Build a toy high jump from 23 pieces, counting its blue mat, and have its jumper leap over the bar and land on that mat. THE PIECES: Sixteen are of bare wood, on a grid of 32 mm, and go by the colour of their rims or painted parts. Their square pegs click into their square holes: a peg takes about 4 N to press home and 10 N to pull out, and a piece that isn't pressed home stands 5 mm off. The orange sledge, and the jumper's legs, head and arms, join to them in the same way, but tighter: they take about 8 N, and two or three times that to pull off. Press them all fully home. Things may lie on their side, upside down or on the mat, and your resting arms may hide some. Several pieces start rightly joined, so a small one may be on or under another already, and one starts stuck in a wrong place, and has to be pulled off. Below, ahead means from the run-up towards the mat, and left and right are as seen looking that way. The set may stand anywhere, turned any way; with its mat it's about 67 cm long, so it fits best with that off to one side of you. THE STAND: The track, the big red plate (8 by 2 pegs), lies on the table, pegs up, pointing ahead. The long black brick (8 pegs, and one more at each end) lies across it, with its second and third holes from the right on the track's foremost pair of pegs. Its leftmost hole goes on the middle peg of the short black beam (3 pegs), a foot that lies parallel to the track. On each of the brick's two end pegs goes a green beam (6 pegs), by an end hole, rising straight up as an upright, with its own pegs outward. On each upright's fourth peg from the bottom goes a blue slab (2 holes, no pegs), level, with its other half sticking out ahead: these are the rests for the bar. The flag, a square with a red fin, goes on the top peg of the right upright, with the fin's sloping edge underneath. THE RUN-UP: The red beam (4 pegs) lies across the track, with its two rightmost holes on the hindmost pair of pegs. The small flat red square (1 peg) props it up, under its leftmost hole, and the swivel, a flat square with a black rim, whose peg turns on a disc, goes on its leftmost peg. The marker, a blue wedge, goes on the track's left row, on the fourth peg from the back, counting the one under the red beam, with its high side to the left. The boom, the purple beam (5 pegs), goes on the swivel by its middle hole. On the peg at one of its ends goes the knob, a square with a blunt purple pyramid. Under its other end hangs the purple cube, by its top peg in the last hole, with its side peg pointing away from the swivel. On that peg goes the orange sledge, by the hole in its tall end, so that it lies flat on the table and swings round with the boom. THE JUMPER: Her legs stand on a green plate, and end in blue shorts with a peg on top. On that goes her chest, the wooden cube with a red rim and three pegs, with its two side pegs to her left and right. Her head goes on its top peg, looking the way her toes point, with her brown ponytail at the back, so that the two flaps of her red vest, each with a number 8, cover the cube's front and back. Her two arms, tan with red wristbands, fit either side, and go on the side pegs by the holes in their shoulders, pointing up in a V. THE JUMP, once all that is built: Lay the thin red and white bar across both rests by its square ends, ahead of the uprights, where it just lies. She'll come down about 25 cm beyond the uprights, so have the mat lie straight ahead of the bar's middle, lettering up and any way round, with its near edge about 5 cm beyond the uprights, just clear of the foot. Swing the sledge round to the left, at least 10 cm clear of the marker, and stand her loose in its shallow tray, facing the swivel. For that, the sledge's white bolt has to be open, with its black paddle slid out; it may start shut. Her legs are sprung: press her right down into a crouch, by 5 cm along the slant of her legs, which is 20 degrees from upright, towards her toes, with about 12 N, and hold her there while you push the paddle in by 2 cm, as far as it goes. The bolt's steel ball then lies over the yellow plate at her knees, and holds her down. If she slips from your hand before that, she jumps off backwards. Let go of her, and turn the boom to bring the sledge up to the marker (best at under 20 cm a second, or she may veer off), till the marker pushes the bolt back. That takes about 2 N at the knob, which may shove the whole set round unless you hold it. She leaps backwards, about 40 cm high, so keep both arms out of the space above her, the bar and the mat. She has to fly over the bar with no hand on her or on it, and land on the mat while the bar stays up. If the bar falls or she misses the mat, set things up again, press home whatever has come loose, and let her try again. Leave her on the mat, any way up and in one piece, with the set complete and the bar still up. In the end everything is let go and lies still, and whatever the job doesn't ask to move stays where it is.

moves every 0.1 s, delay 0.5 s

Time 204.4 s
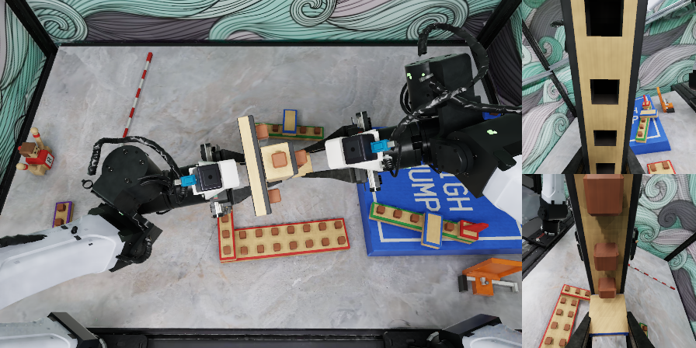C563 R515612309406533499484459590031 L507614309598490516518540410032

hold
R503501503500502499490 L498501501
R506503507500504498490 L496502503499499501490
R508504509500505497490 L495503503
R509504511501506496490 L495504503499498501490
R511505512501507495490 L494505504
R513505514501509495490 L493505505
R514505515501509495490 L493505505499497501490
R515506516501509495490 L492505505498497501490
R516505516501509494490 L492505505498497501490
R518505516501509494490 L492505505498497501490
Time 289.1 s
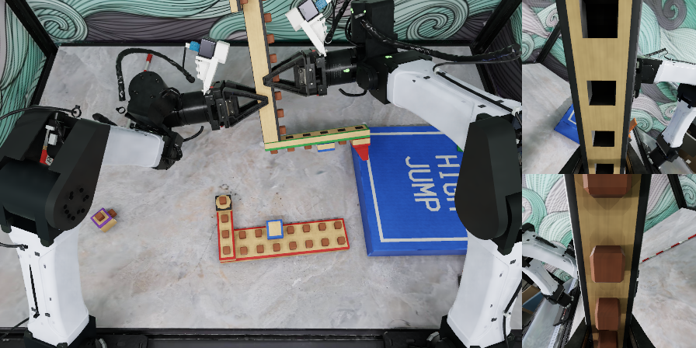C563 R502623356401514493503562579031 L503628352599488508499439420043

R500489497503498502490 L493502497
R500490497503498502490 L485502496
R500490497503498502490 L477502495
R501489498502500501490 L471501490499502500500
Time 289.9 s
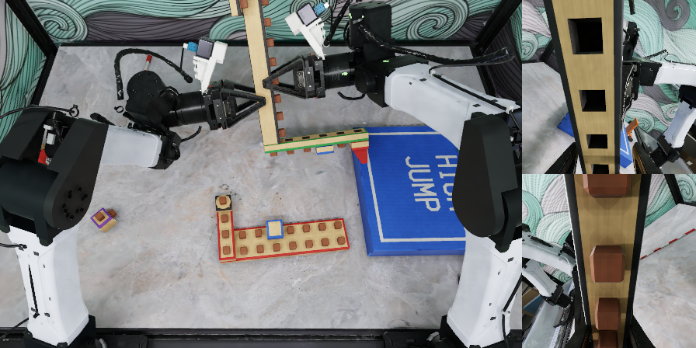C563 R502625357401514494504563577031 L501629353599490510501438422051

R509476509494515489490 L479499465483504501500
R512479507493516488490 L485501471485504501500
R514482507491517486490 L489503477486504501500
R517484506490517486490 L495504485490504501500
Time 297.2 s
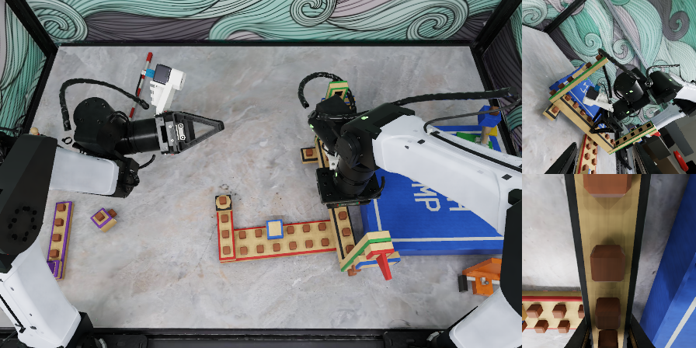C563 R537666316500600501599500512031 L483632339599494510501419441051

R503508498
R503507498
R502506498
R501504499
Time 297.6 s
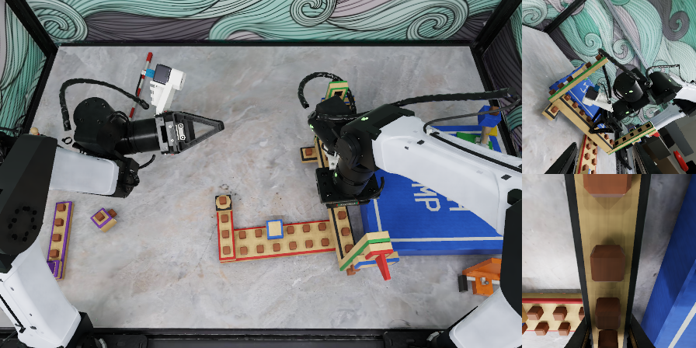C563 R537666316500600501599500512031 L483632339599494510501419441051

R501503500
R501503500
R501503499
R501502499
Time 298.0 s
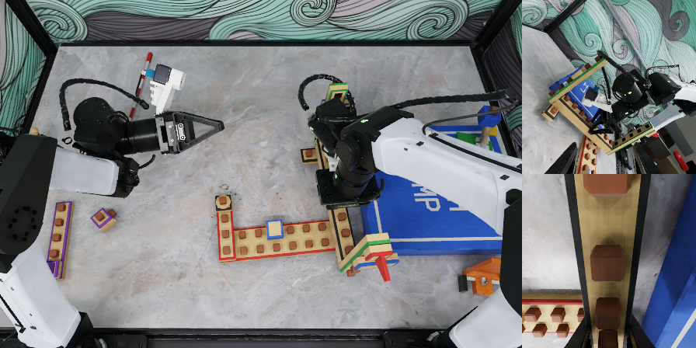C563 R537667316500600501599500512031 L483632339599494510501419441051

hold
hold
hold
R501502500
R501504500
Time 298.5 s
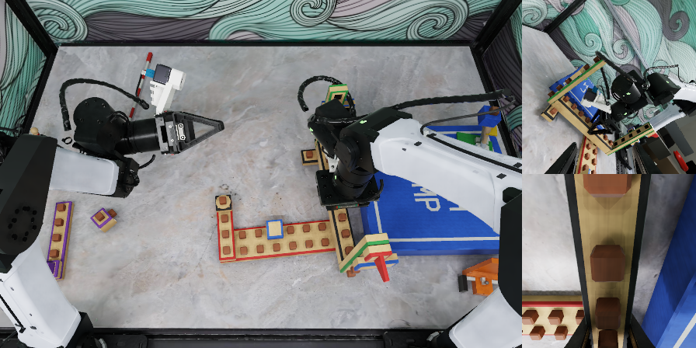C563 R538668316500600501599499511031 L483632339599494510501419441051

R501506500
R501508501500500499490
R502511501
R502513501500500498490
R504518498498500497490
R506522495497500496490
R508525492495500495490
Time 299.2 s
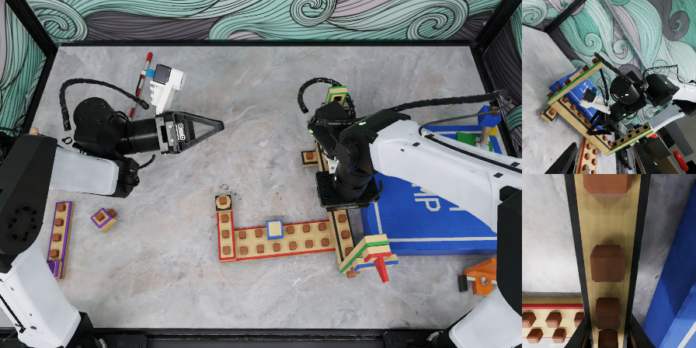C563 R538669315501600500599499511031 L483632339599494510501419441051

R510527489494500494490
R511527487493500493490
R513530484492500493490
R513530484492500493490
R513530484492500493490
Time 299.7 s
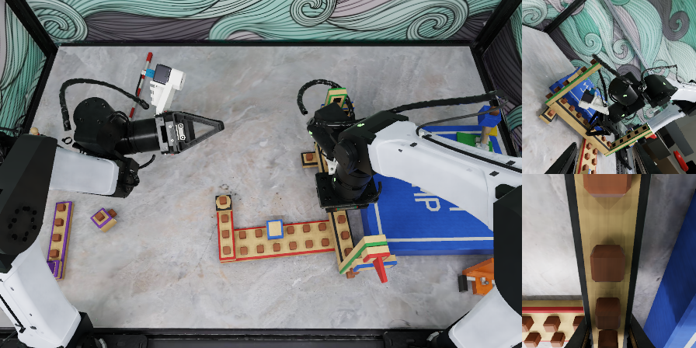C563 R538670315501600500599499511031 L483632339599494510501419441051

R508519492496500495490
R503509500500500498490
R502502499
R501494498499500499490
R501495498
R500495500
R500497500
R500499499
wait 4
R500499500500500500521 L497498507500498500500
R500499500500500500521 L495496513499495501500
R500496500500500500517 L488491526499490501500
R500493499 L484485537499485502500
R500492500 L484485538499484502500
R499485501 L482487540498482503500
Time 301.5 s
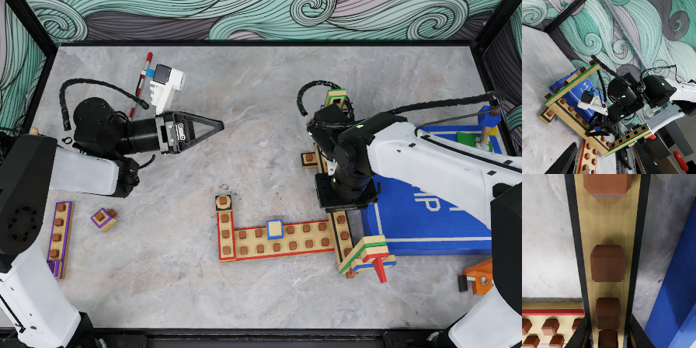C563 R538671315501600500599499511033 L483632339599494510501419441051

R499478501 L479490541496481504500
R499476501 L479491540496482504500
R500471499501498502500 L474490539496480506500
R501467497501496502500 L471490538495479508500
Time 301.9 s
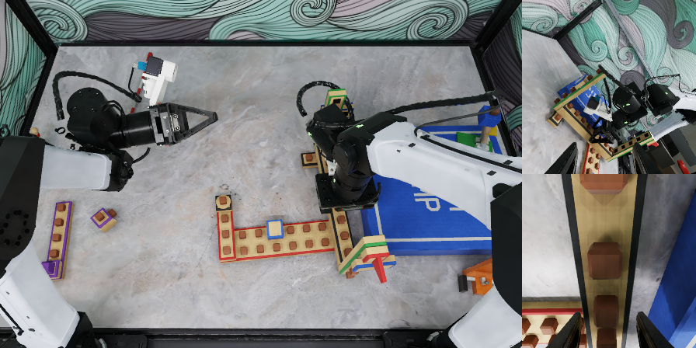C563 R538670315502600500599498511051 L480629345598496518507418443051

R501470497501496502500 L474492531496482507500
R501468495501492504500 L470492529495481509500
R501468491501488505500 L466495527494480511500
R501474492501489504500 L473497522495484510500
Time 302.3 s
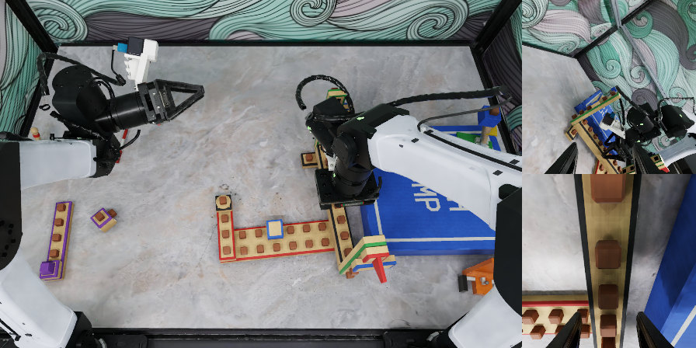C563 R538666316502600500599498511051 L474626355594500534519417447051

R500470492502487506500 L468495518494484512500
R500469490501484507500 L465497514493483514500
R502467491502484507500 L458496509490482517500
R505466494503485507500 L453495504490481519500
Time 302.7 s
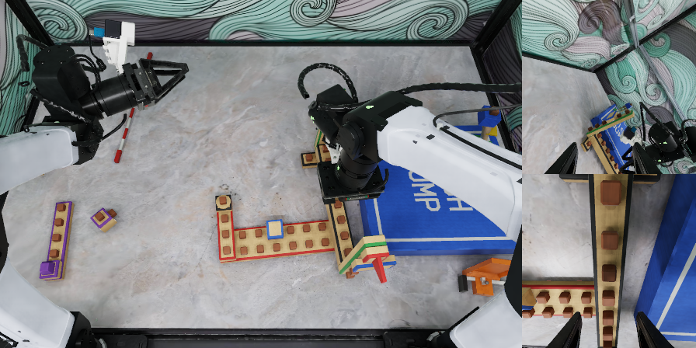C563 R538659315501600501599498514051 L465623363586508550533417456051

R514472503504491505500 L453500496488483520500
R522478512505498503500 L454507488486484521500
R528485518505504501500 L457521484484486520500
R529488522506507499500 L460529482484489520500
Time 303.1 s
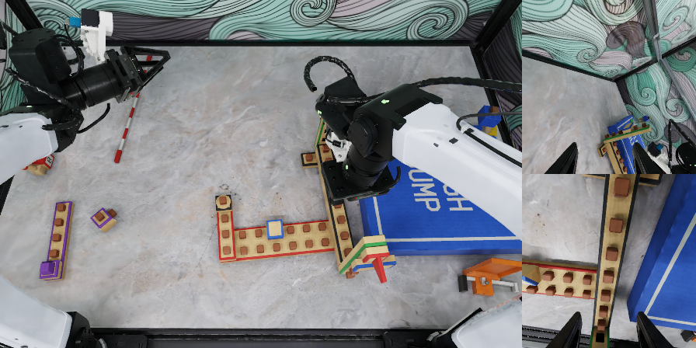C563 R538652313499600502597500525051 L455622368575521562549419468051

R525489520506506498500 L468530485486492517500
R525490520506506498500 L470531485488494516500
R526491519506507498500 L471530485489495515500
R529493520506508497500 L470531484489495516500
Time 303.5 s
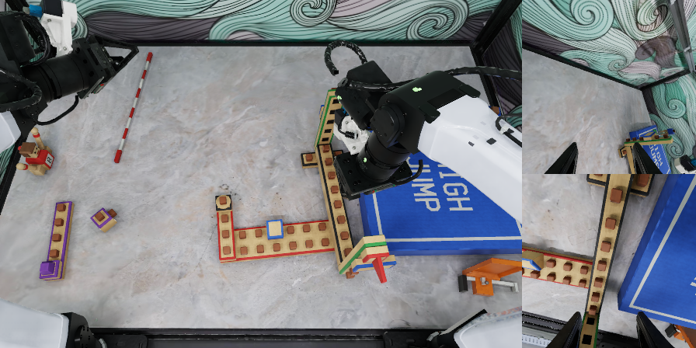C563 R543645315496600505595502530051 L441619367558539571567428485051

R530493520506509497500 L470534480488496516500
R530493520506509497500 L471538476487497515500
R530493521506509497500 L472539474486497515500
R531493521506509496500 L473537471485498515500
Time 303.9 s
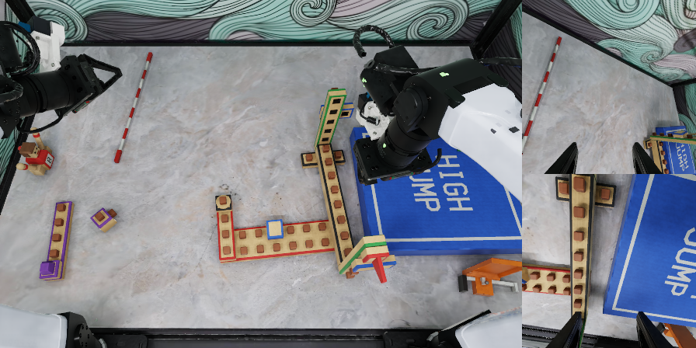C563 R551643320500600509598498522051 L431629362545558568578438501051

R531494520506510496500 L474534470485499515500
R532495519506510496500 L475533469485500514500
R533496518506510496500 L475532466484501513500
R534495518506511496500 L476532463483502513500
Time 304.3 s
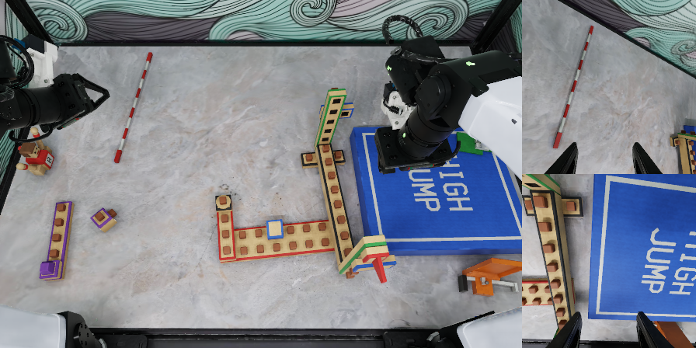C563 R560642324505599512599494511051 L422638356533570563586450510051

R533495518506510496500 L478530463483502512500
R533495519507509498500 L480529460481503512500
R533496520508508499500 L481528457480504511500
R531496520509507500500 L482526458481504510500
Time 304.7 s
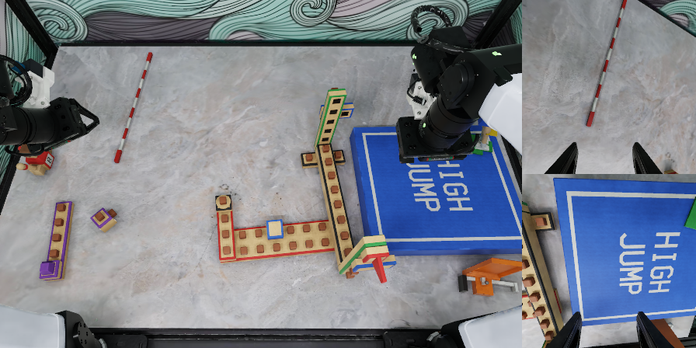C563 R570640328511598515599488500051 L415647348523582553591463517051

R530497523511504502500 L483526455480505509500
R529497525513501503500 L484525452479506509500
R527498524513500504500 L486521455480506508500
R527498524514498505500 L488520453479506507500
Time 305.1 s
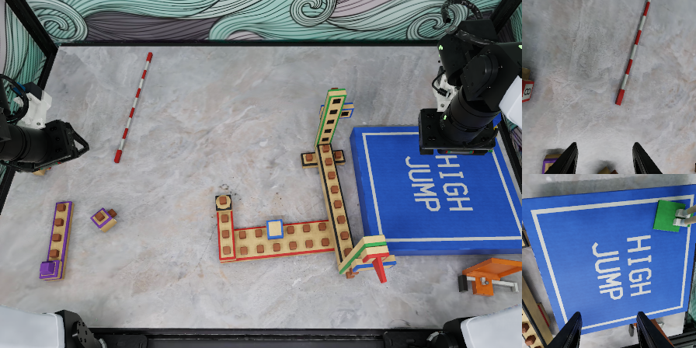C563 R580639331517597517598485489051 L408655339514591540595476520051

R526498523515496505500 L489517455480506506500
R524496522515496505500 L491515458481506505500
R521494520515495503500 L493512466484505504500
R517491518515495502500 L496509474488504503500
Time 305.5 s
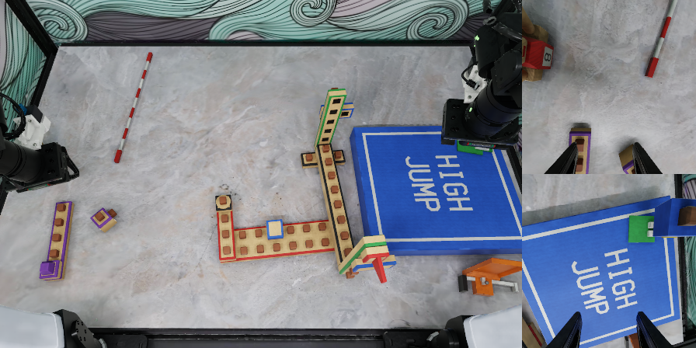C563 R590638335518596523597487480051 L403661327507597525598488519051

R514491515514495502500 L498508478490503502500
R512489513513495501500 L499507481491502501500
R511488512512496501500 L499505484492501501500
R508488511510496501500 L499504486493501500500
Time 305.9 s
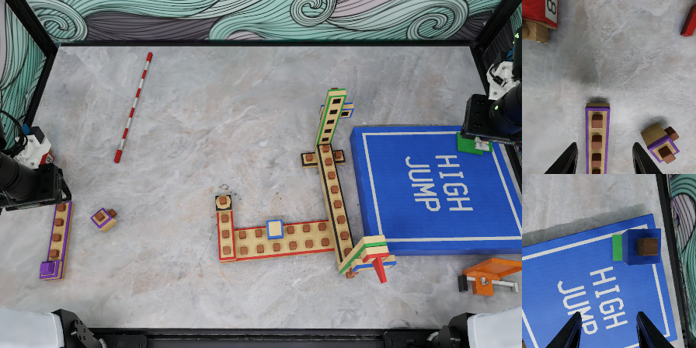C563 R600640340515594531597492476051 L399665317502599510599496515051

R507489510510496501500 L500504488493500500500
R507490509510496500500 L500504489494500500500
R509490509510497500500 L501504490494500500500
R508490507509497500500 L501504490495500500500
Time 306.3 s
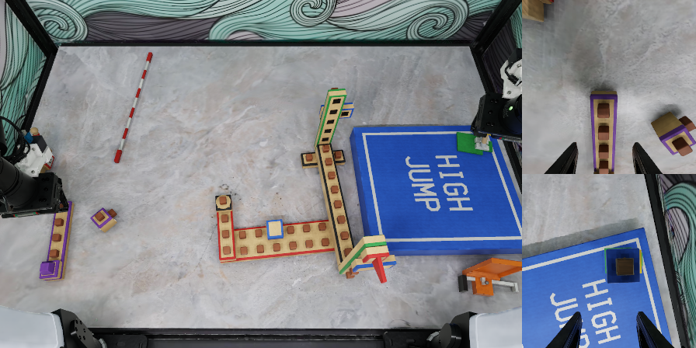C563 R604640342514591538597495477051 L398666313500600505599499511051

R505490507508497500500 L501504491495500500500
R503490506507497500500 L501504492495500499500
R501491505507497500500 L501503494496500499500
R501491505507497500500 L501503496
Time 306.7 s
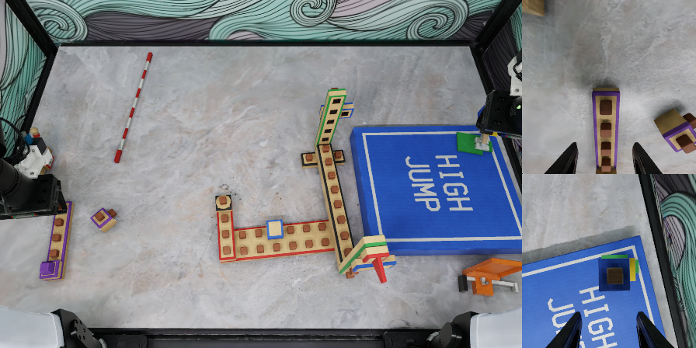C563 R607639343513590542597496477051 L398666312500600503599500511051

R501491505506497500500 L500502498
R501491504506497500500
R501492504505498500500
R501495503504498500500
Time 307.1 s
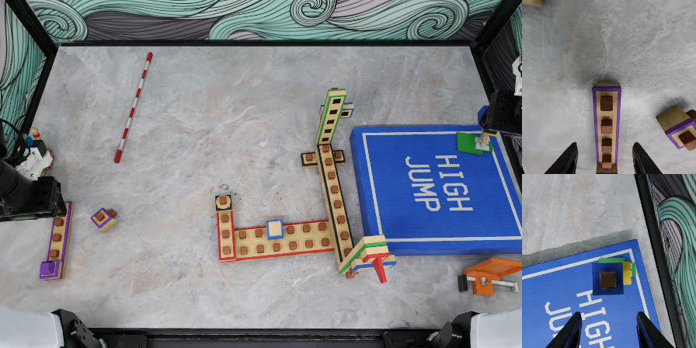C563 R608639344513589543597497477051 L398666311500600501599500511051

R500498502
hold
hold
hold
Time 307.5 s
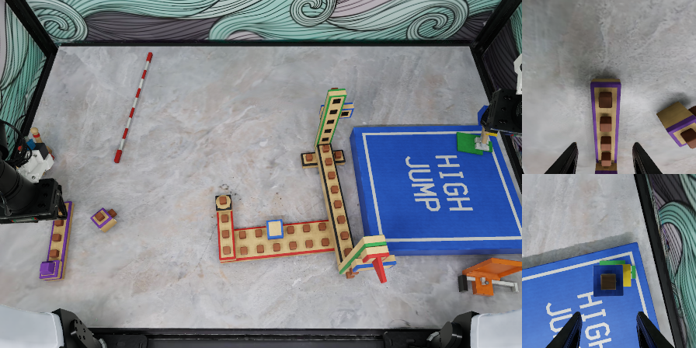C563 R608638345513588546598497479051 L398667310500600498599500511051

hold
hold
hold
R501506502 L500506502501499501500
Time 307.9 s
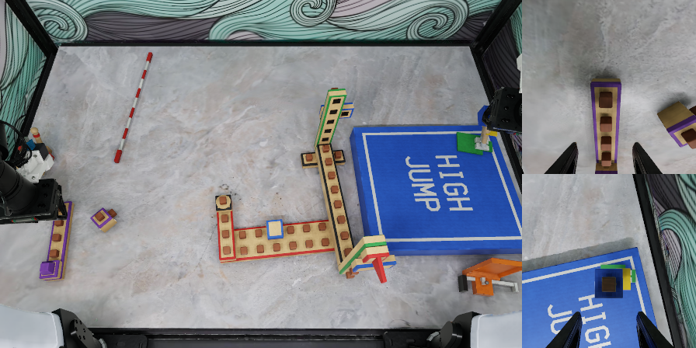C563 R608636345512586549598498480051 L398667310500600498599500511051

R502511505 L499512502
R503516508 L500518502
R503519510 L500521500
R503519510 L500518500
R503520510 L500515501
R502518509 L500513501
R502517508 L500513500
R501517506 L500511500
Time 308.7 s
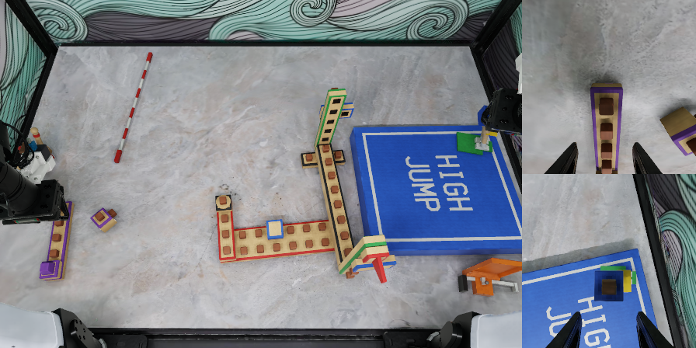C563 R609638346512586550598498480051 L398670310500600498599500511051

R501517506 L500511500
R501518507 L500511500
R501517506 L501511498
R501515504 L501508498
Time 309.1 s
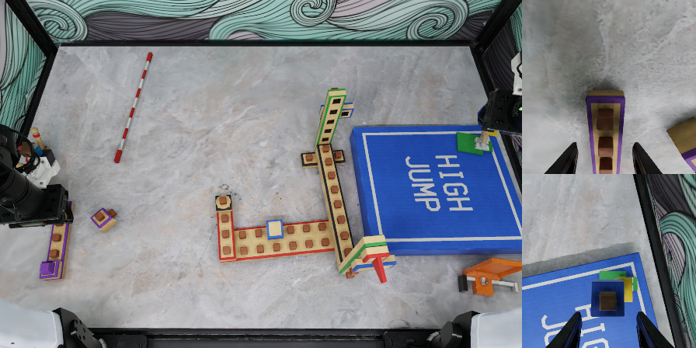C563 R609641348512586550598498480051 L398674310500600499599500511051

R501512503 L501505498
R501511502 L500504499
R501511502 L501504498
R500509501 L501504498
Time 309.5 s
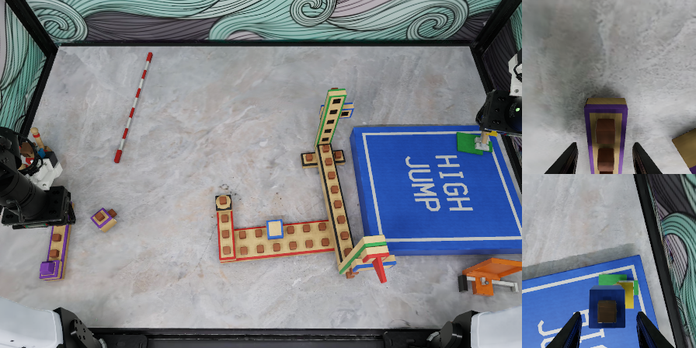C563 R610643350512585551598498480051 L398677310500600499599500511051

R501505501 L501503498
L501502499
hold
hold
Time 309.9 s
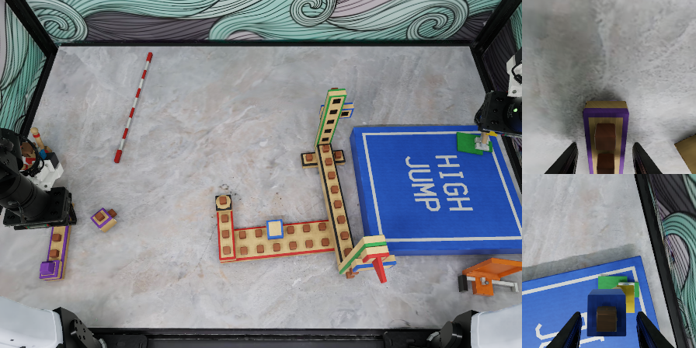C563 R610644350512586550598498480051 L398677310500600499599500511051

hold
hold
R500499500500500500465 L500500500500500499466
R500499500500500500465 L500500500500500499466
